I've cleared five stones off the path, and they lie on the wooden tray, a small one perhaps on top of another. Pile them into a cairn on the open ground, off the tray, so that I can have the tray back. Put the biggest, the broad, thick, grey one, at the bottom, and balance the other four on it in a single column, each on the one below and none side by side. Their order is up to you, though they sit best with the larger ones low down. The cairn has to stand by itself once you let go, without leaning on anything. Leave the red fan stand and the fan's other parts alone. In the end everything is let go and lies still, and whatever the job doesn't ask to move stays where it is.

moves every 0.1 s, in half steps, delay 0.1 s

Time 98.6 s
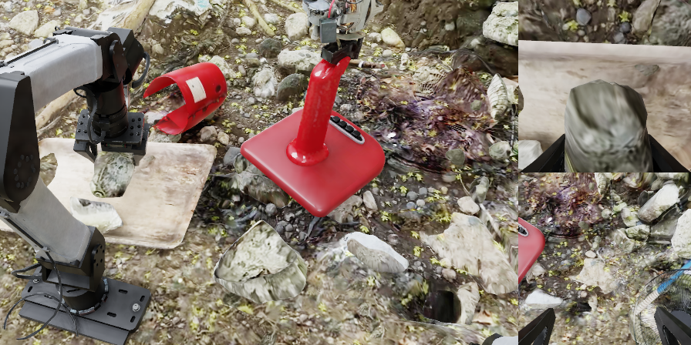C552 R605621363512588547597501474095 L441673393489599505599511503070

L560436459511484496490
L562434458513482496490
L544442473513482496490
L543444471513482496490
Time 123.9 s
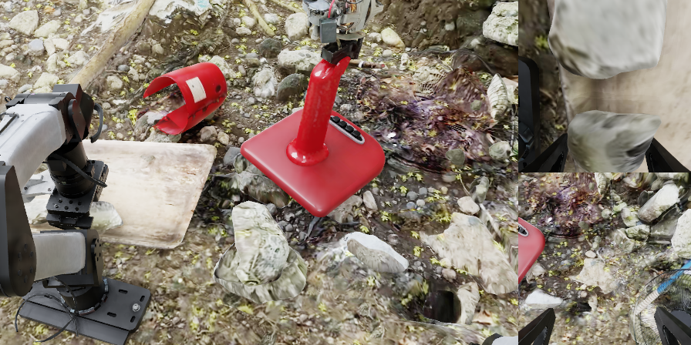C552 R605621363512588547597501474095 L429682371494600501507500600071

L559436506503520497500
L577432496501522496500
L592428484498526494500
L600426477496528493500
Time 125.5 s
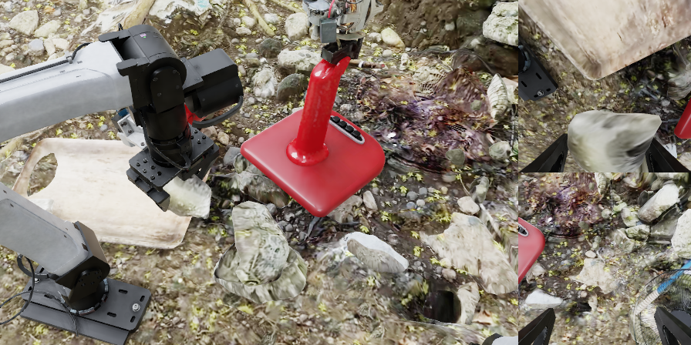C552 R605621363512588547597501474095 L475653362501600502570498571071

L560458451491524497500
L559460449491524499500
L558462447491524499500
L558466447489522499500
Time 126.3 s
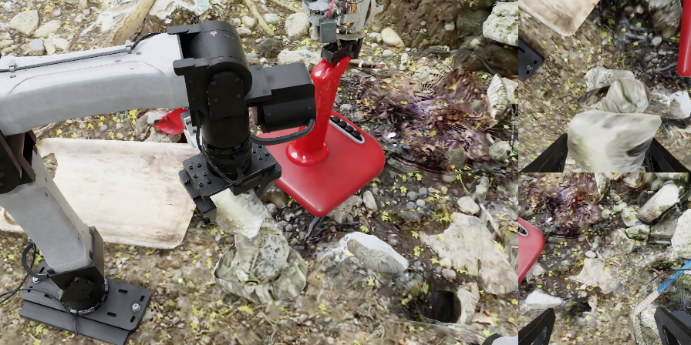C552 R605621363512588547597501474095 L495646350503600499587498549071

L516494478494506500500
L512500485494504500500
L515504489494504500500
L518506490494504500500
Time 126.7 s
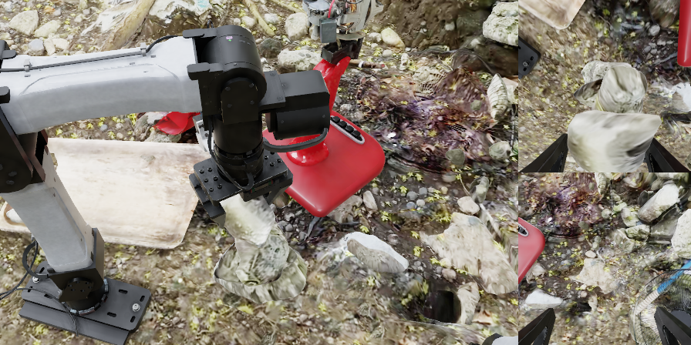C552 R605621363512588547597501474095 L497646349502600498588499547071

L518506490493506498500
L518506490493506498500
L518506490493506498500
L515506489493506498500
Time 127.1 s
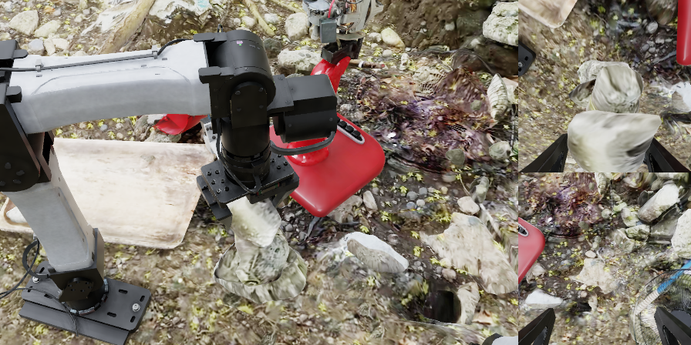C552 R605621363512588547597501474095 L499648349502600498589499546071

L511504488494504500500
L507500489494504500500
L503500489494502500500
L503498489494502500500
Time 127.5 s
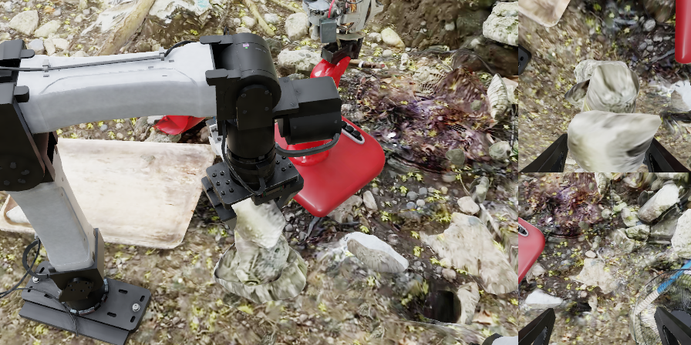C552 R605621363512588547597501474095 L500649350502600498589499545071

L503498489494502500500
L500498487494502500500
L500498487494502500500
L500498487494502500500
L500498487494502500500
L500498487494502500500
L501498489
L499498492
L499498496
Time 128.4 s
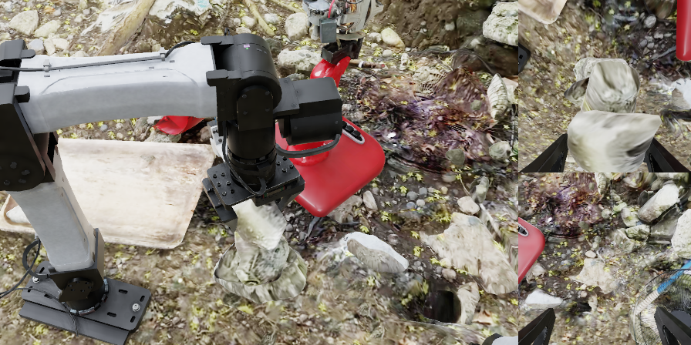C552 R605621363512588547597501474095 L500649349503600496589499545071

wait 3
L499504498497500505500
L499510496497502509500
L501514496496502512500
L499514498496502508500
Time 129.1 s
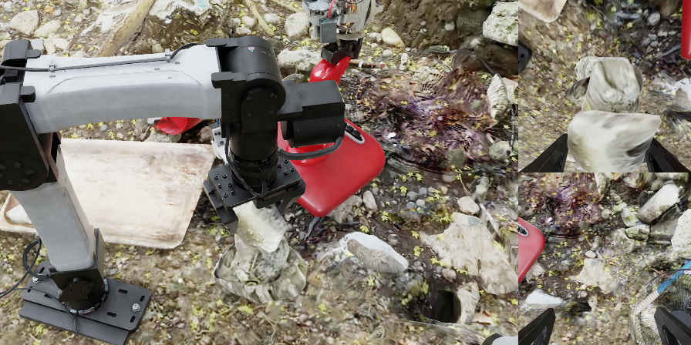C552 R605621363512588547597501474095 L500651348499600494590503544071

L499510498
hold
hold
hold
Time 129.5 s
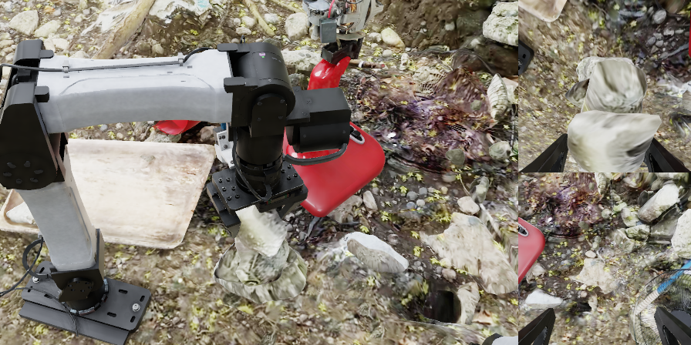C552 R605621363512588547597501474095 L501652348498600493590505543071

hold
hold
hold
hold
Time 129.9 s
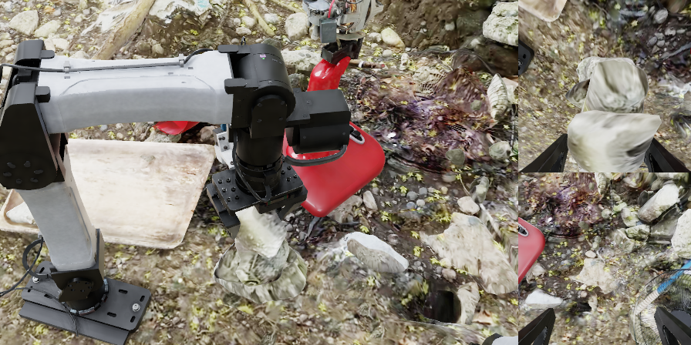C552 R605621363512588547597501474095 L500653348497600493590505543071

hold
L500504500501500502500
L502508499499500504500
L503512501
L503514501500498506500
L503514501500498506500
L503512501500500506500
L503510501
L503508501
L503508501
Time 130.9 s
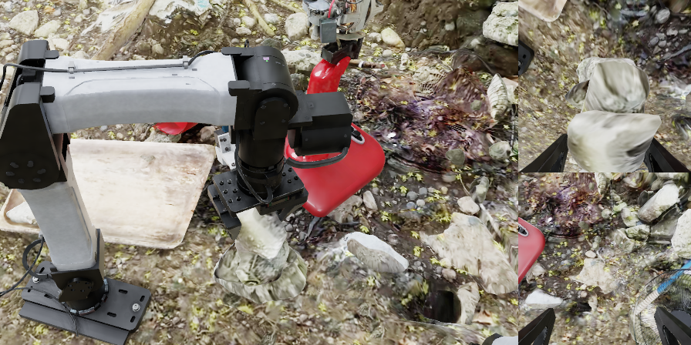C552 R605621363512588547597501474095 L501653348496600493590506543071

L501508502
L501508502
L503508501
L503508501
L503508501
L503508501
L501508502
L501506502
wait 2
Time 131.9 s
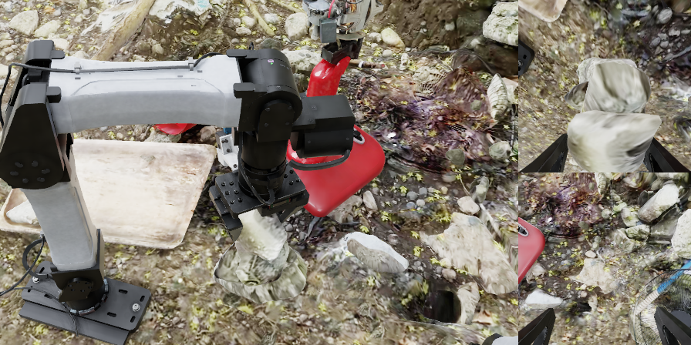C552 R605621363512588547597501474095 L501654348495600493590508543071

hold
L500500500500498500524
L500500500500498500524
L500500500500500500515
hold
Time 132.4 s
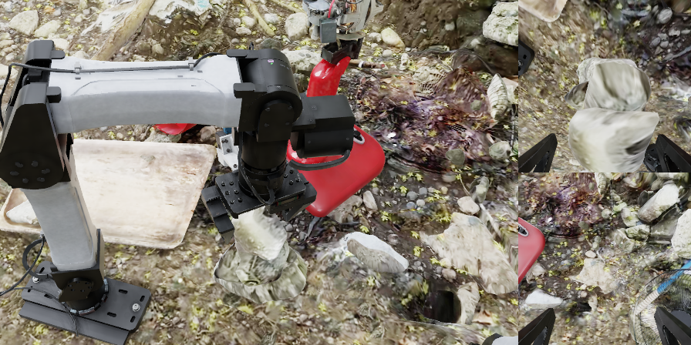C552 R605621363512588547597501474095 L501654348495600493590508543094

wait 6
L503482501499498498500
L503462503501498496500
L491440518503494491500
L478428530504490488500
L450446546504482492495
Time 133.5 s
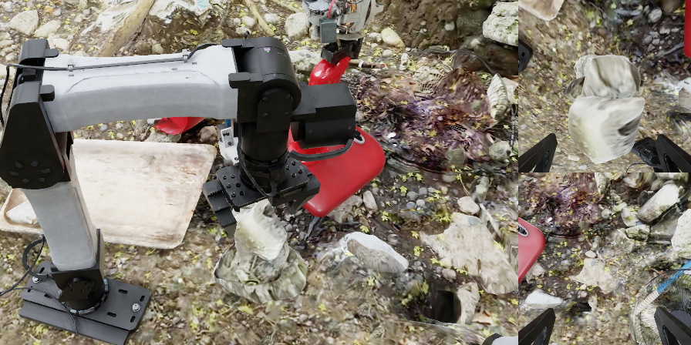C552 R605621363512588547597501474095 L502649349499600493589504545094

L430460557506476494495
L420476558507476496490
L434492543504484501490
L435502540506482504490
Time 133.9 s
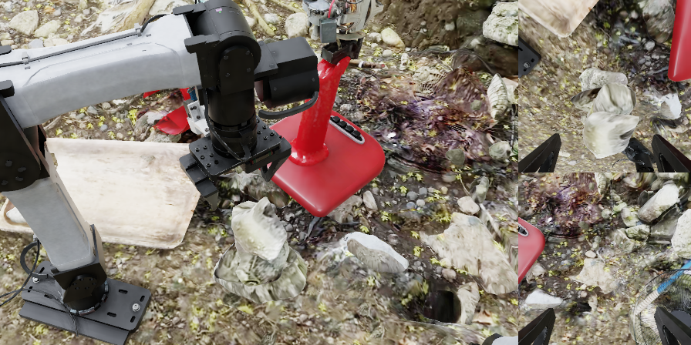C552 R605621363512588547597501474095 L492644358504600495582500557082

L432508542506480504495
L420512550508474504500
L435504540509480501500
L437504538511482501500
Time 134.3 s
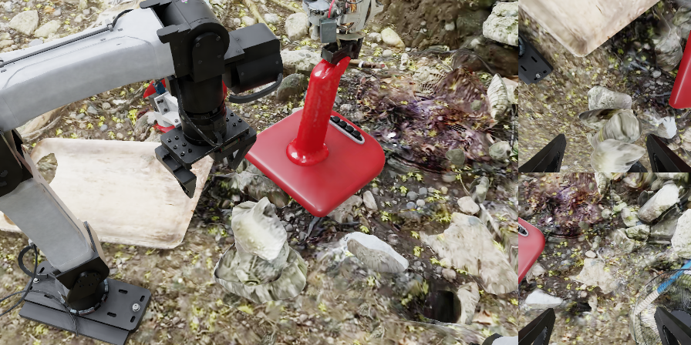C552 R605621363512588547597501474095 L481646365502600496573501568077

L432510537509480501500
L419516542509472503500
L439510533509480501500
L440510528511480501500
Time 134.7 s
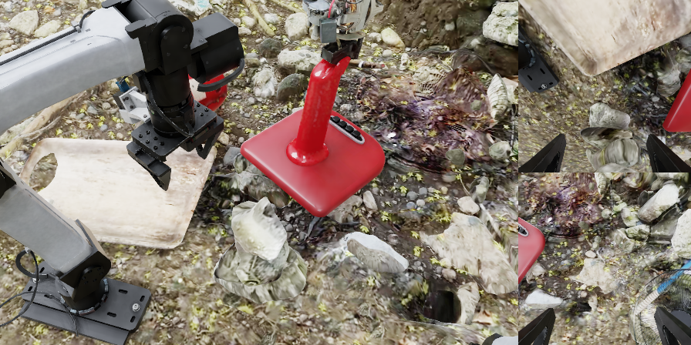C552 R605621363512588547597501474095 L471648369502600497563501578077

L434514530509478503500
L418518533509472503500
L413518531510470505500
L412520527510472505500
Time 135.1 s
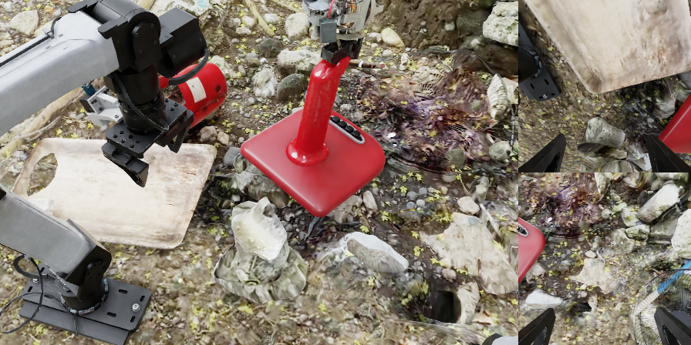C552 R605621363512588547597501474095 L460651373501600499550500587077

L411520523511474507500
L411522519511474507500
L411522517511474507500
L410524515509474508500
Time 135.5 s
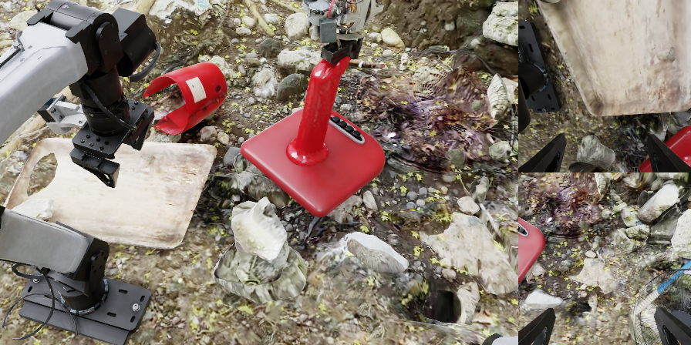C552 R605621363512588547597501474095 L446655376499600501532499595077

L437516512508486506500
L435518509507488508500
L428520505507486508500
L412526502507478508500
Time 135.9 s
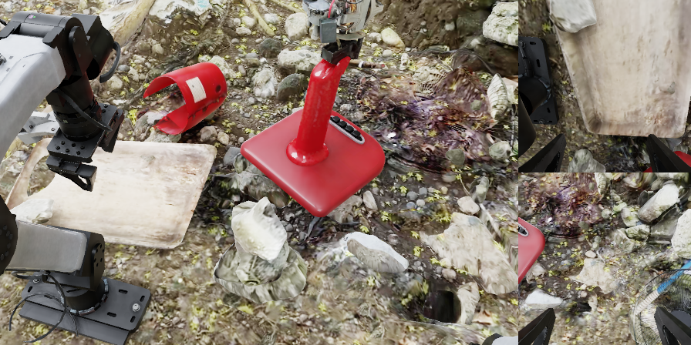C552 R605621363512588547597501474095 L435658376498600502519499598077

L431518502507484508500
L433518501507488508500
L426522499507488508500
L416528494505484509500
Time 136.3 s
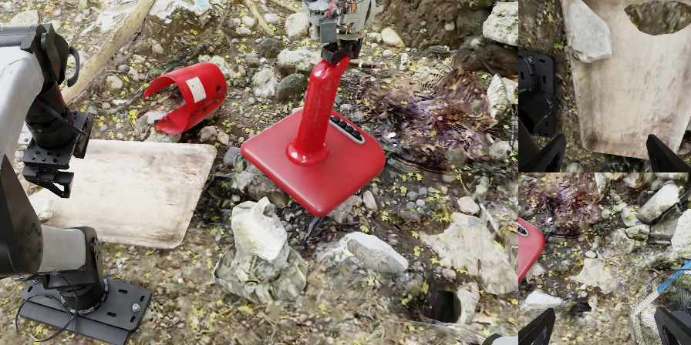C552 R605621363512588547597501474095 L424662375497600502505498600077

L431522495505490509500
L444520497505496509500
L451520499505498509500
L454522496504498507500
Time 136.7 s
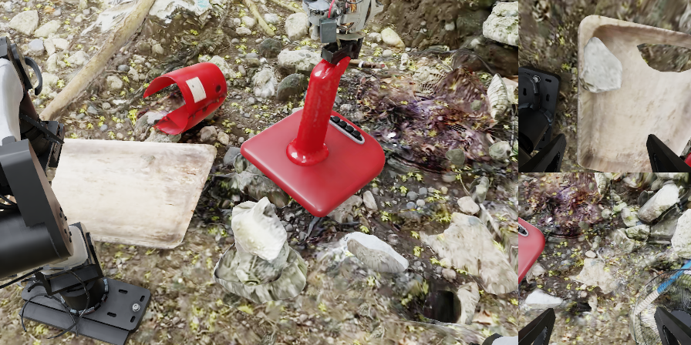C552 R605621363512588547597501474095 L415665374496600502496497600077

L459520497503500508500
L466518499503500508500
L471514501502500506500
L475512500502500506500
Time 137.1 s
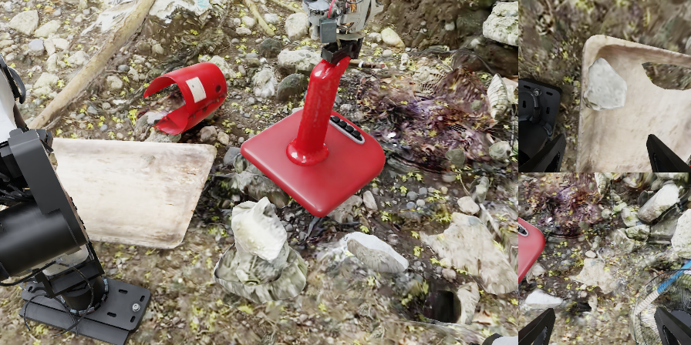C552 R605621363512588547597501474095 L411668373495600503494497600077

L475512500502498506500
L476512497502498506500
L476512497
L481510500
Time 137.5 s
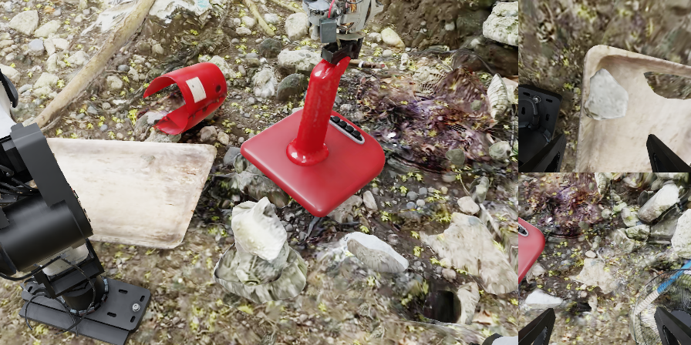C552 R605621363512588547597501474095 L408670372494600503492497600077

L486506502
L490504501
L490502501
L492502501
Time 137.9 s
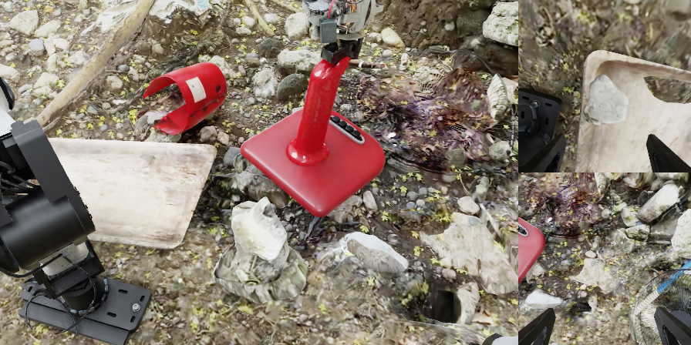C552 R605621363512588547597501474095 L407670372494600503493496600077

L492502501
L492502501
L492502501
L492502501
L491502499
L493502498
L495500497
hold
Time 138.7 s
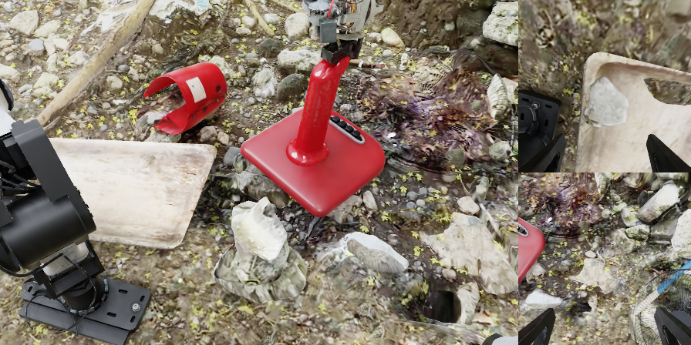C552 R605621363512588547597501474095 L407671372494600503493496600077

hold
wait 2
L494518500
L491532503503498501500
L491530503
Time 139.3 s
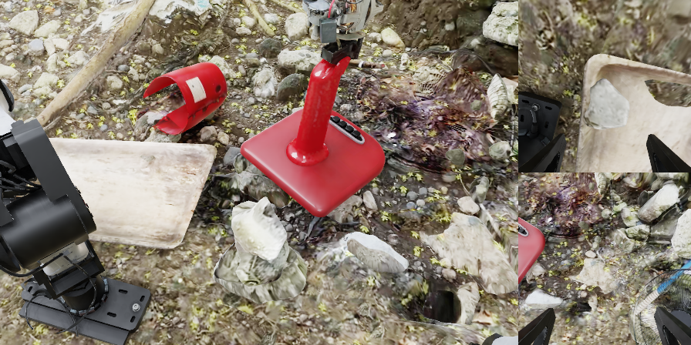C552 R605621363512588547597501474095 L406673372493600503493496600077

L490528508
L491524511
L493526511
L495524510
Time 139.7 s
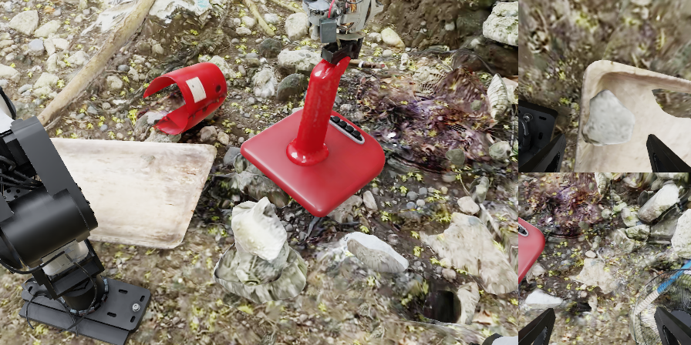C552 R605621363512588547597501474095 L406677371493600503492496600077

L494516508
L494514508
L496514508
L497518505
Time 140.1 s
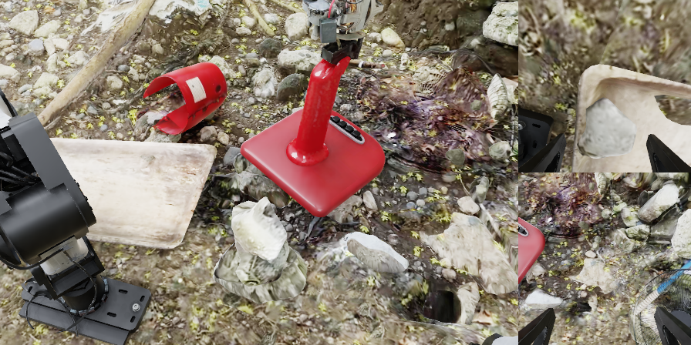C552 R605621363512588547597501474095 L405680372492600504492496600077

L499520504
L499512504
L497506505
L497502505
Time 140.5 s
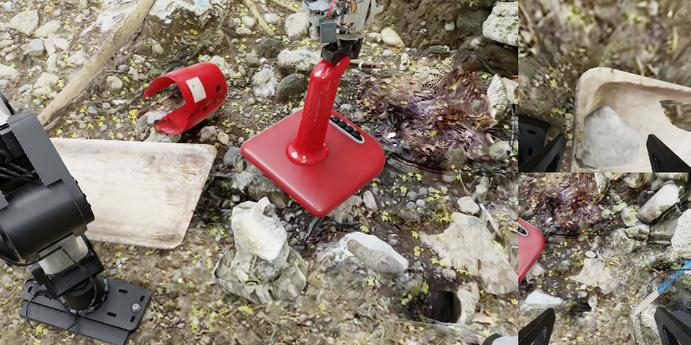C552 R605621363512588547597501474095 L405682372492600504492496600077

L499502504
hold
hold
hold
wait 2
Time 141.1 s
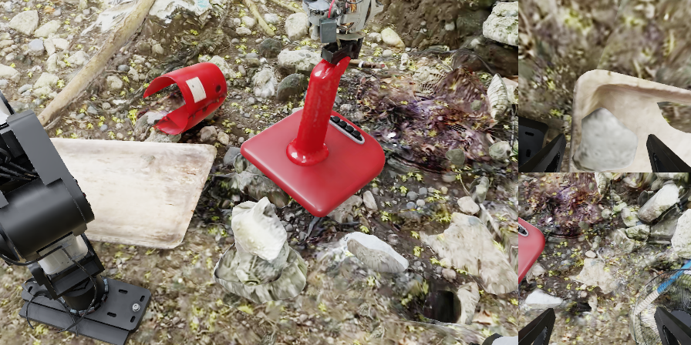C552 R605621363512588547597501474095 L405682372492600504492496600077

hold
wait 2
L503500501499500498495
L503500501499500498495
L501498502499500498492
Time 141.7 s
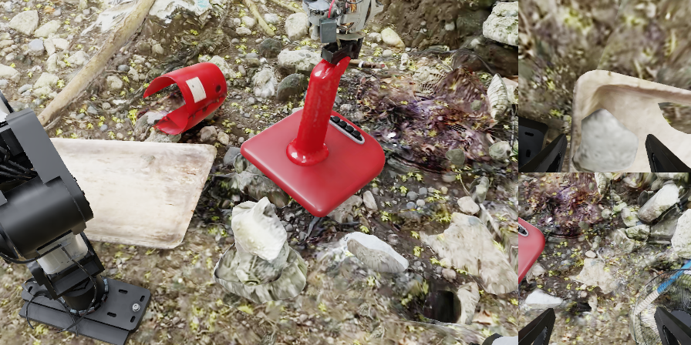C552 R605621363512588547597501474095 L405683372493600503492496600073

L501498502502500499492
L501496504502500499492
L499496504502500499492
L499496503502500499492
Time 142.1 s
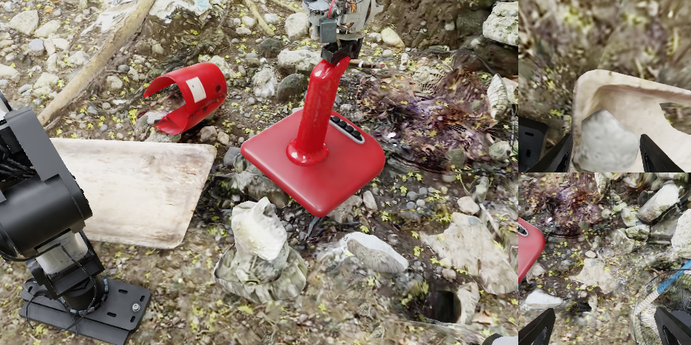C552 R605621363512588547597501474095 L405683372493600503492496600061

L499496504503500501492
L499496504503500501492
L499496503503500501492
L499496503502500499495
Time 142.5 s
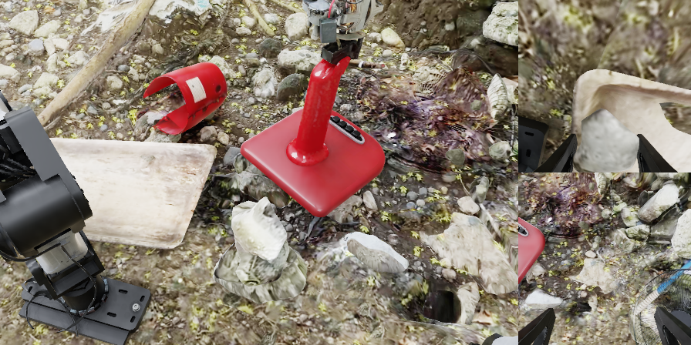C552 R605621363512588547597501474095 L405683372493600503492496600056

L501496502502500499495
L499480503503500501506
L499464504
L513444506504506501500
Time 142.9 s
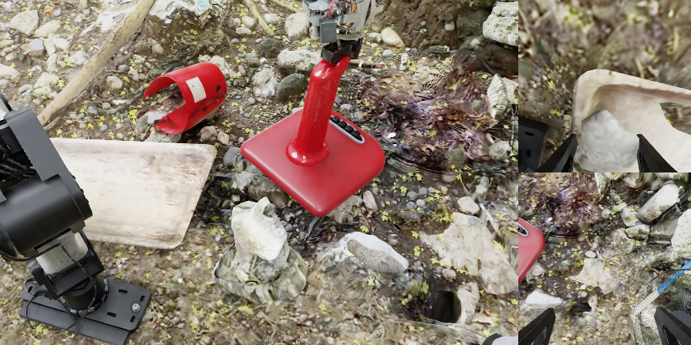C552 R605621363512588547597501474095 L405682372493600503492497600056

L526428508504512501500
L559420508506524500500
L589420502505530496500
L601430492503530495500
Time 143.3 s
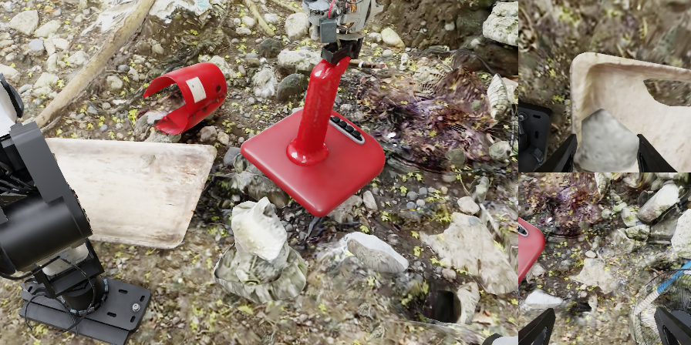C552 R605621363512588547597501474095 L412672375493599507505493600056

L596440483500526494500
L589448481500522494500
L558462483498510494500
L556460486501510496500
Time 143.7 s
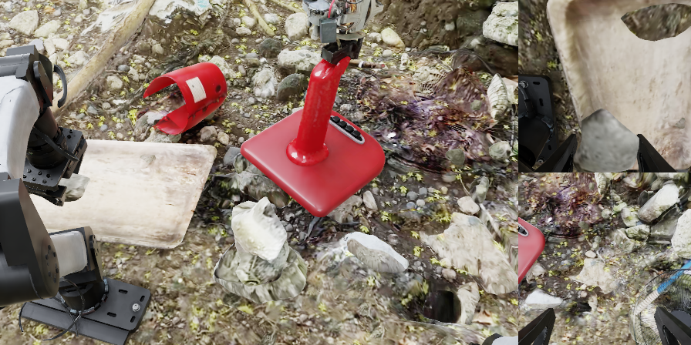C552 R605621363512588547597501474095 L426665374497600509525492596056

L563458486501512496500
L577454485503522497500
L578452482504522494500
L575452479504520494500
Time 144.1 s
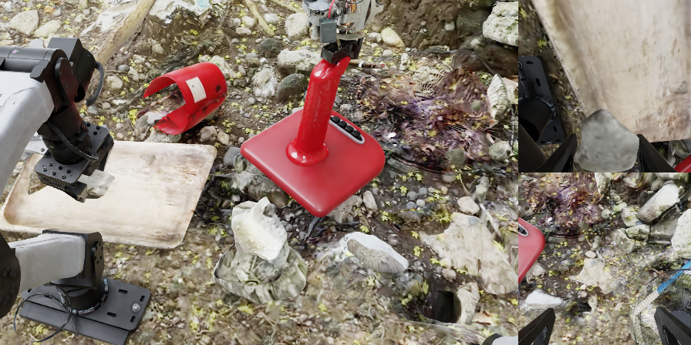C552 R605621363512588547597501474095 L438661372500600509540492591056

L571456479503516495500
L573456478503518495500
L573458478501518496500
L567460480501516496500
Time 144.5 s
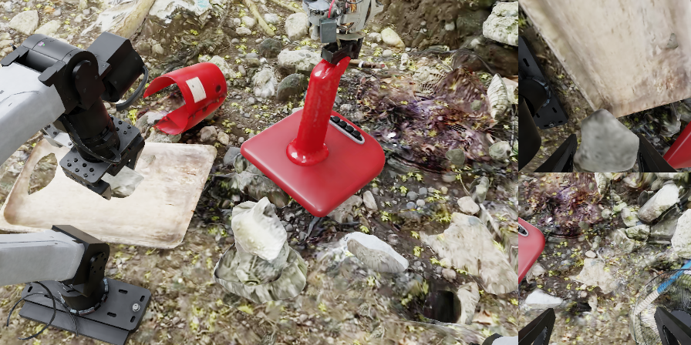C552 R605621363512588547597501474095 L451655369504599510556489582056

L569462479503516495500
L570462477503518495500
L568460477503520495500
L570460477503520495500
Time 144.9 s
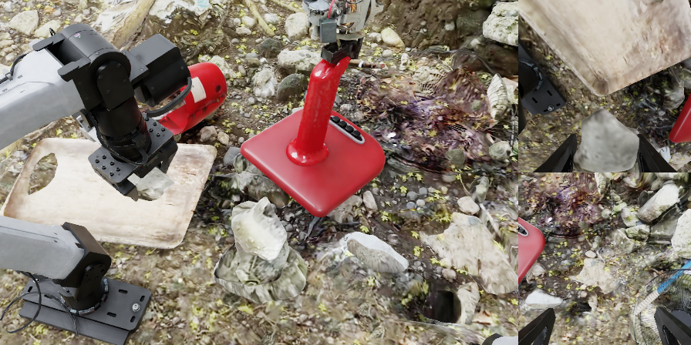C552 R605621363512588547597501474095 L463651365507599508568489572056

L572462476503522495500
L573464472502524493500
L573464472502522493500
L576464469502522493500
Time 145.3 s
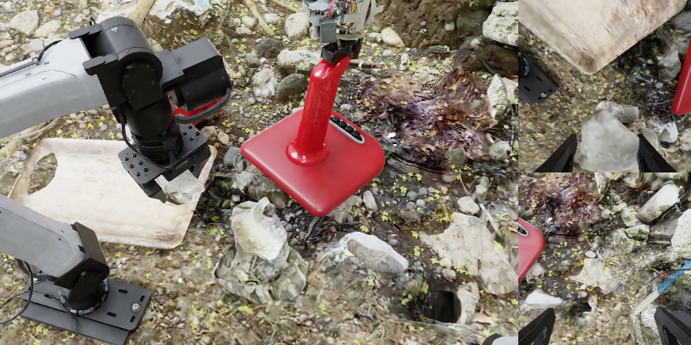C552 R605621363512588547597501474095 L475647360509599507579488561056

L582464467501524491500
L558472479502516493500
L556474477501514491500
L556476473499514492500
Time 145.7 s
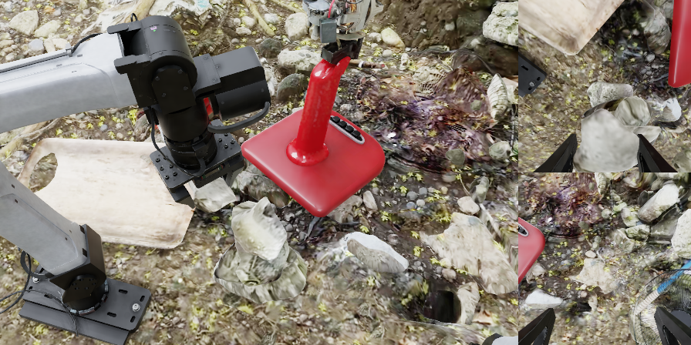C552 R605621363512588547597501474095 L485645356511599506586488550056

L563474469499516492500
L558478470500516494500
L540482480500508494500
L530488484500506494500
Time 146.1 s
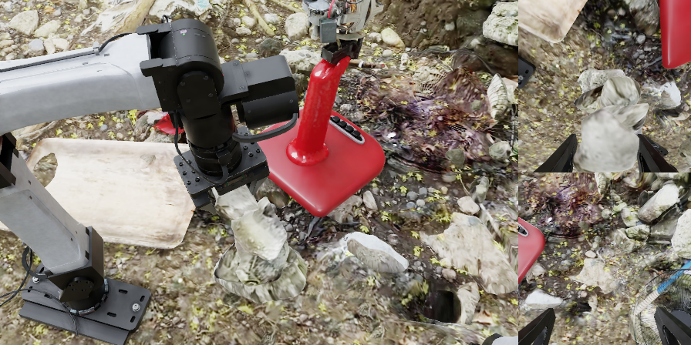C552 R605621363512588547597501474095 L494644351512599504590487542056

L527492485500504494500
L528492484500504494500
L527492485500502494500
L527492487499502492500
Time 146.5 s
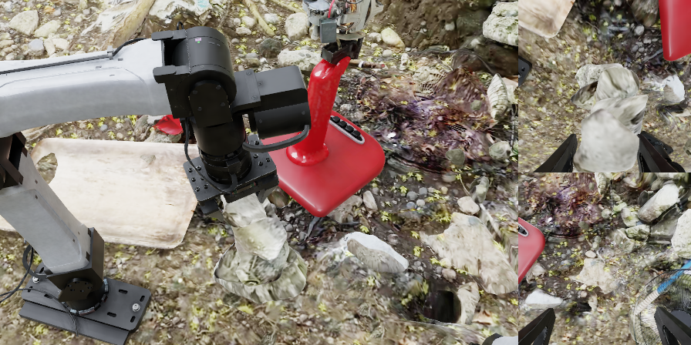C552 R605621363512588547597501474095 L496645349512599504591488539056

L525490487499502492500
L526492489499502492500
L525492487498502494500
L520490491498500494500
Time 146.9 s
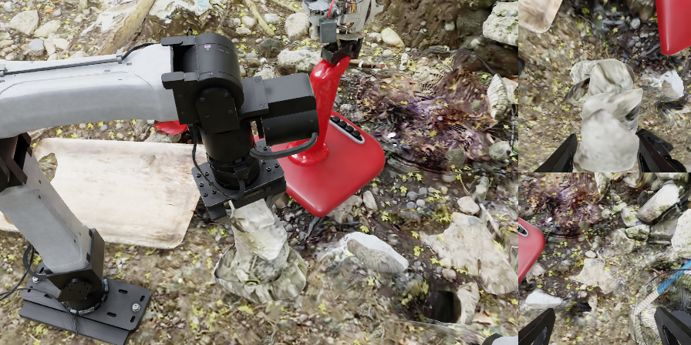C552 R605621363512588547597501474095 L498646348512599503592487537056

L516488492500500494500
L513484494500500494500
L509484495500500494500
L509484497500498494500
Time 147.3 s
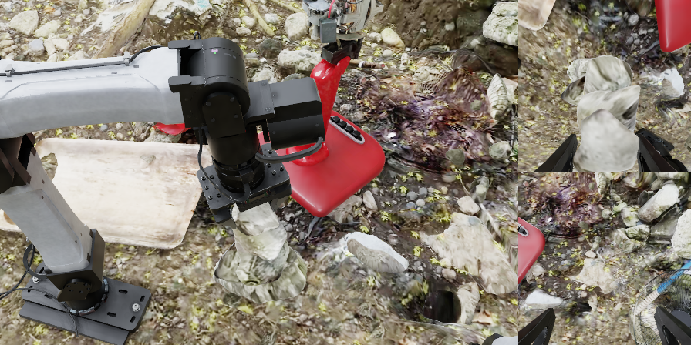C552 R605621363512588547597501474095 L500646348513599503592487537056

L508484497500498494500
L508484497500498494500
L508484497500498494500
L508484497500498494500
L508484497
L508484497
L508484497
L507486496
L505490496
L501494497
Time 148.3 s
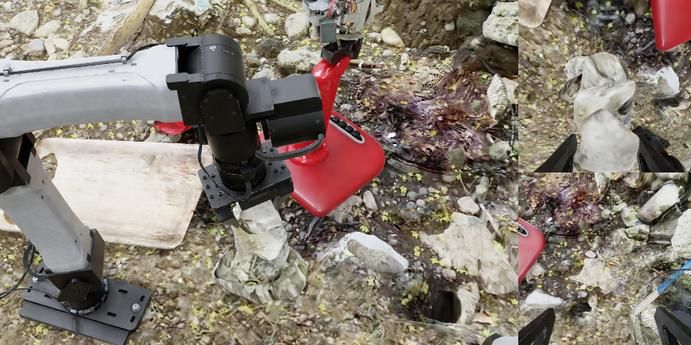C552 R605621363512588547597501474095 L501645347515599503591485538056

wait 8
L500506500500502506500
L501512497501502510500
L501518497501504516500
L499522498501502516500
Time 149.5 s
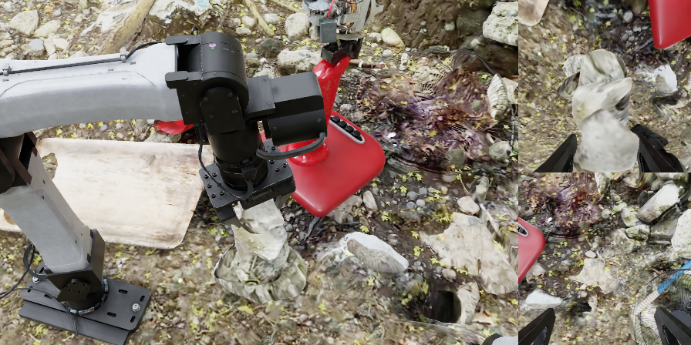C552 R605621363512588547597501474095 L501644347514599503592485537056

L497524503502502514500
L493524504501500510500
L493520504503500508500
L493520504503500508500
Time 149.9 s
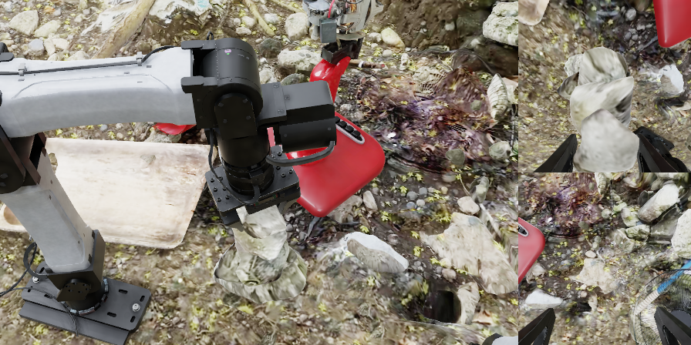C552 R605621363512588547597501474095 L502646346512599503592488536056

L493520504503500508500
L493520504503500508500
L493520504503500508500
L493518504502500506500
L497512503
L499506503
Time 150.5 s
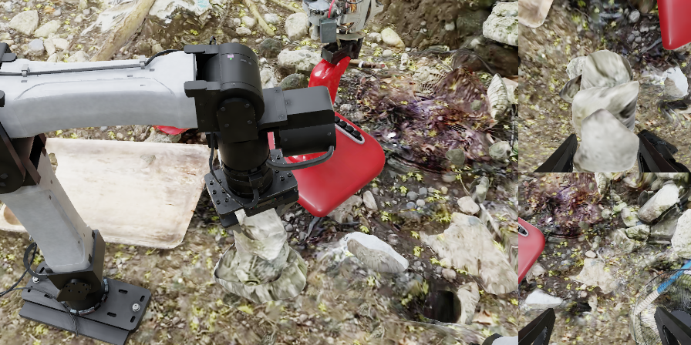C552 R605621363512588547597501474095 L501648347509599503593490537056

L501504502
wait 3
L499504503
hold
hold
L501508502499500504500
L501514502499500509500
L501514502500500506500
L500510500500500506500
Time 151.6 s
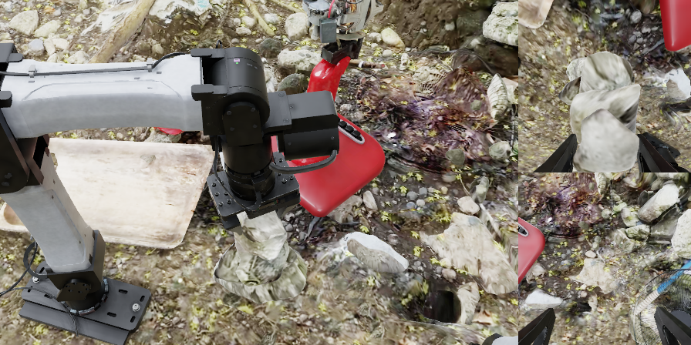C552 R605621363512588547597501474095 L502650347507600503593492537056

L500506500
L500504500
hold
hold
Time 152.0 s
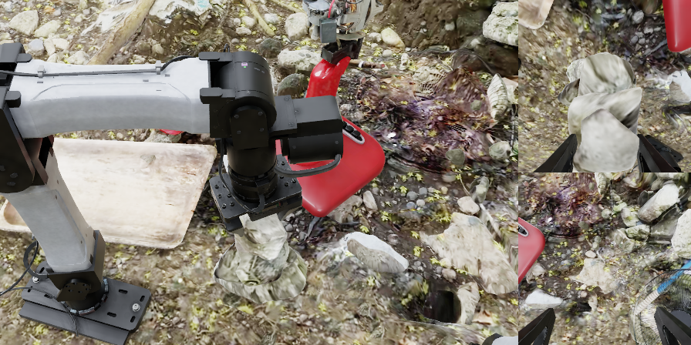C552 R605621363512588547597501474095 L502650347506600503593493537056

hold
L498502501499500503524
L498502501499500503524
L498500501499500503515
hold
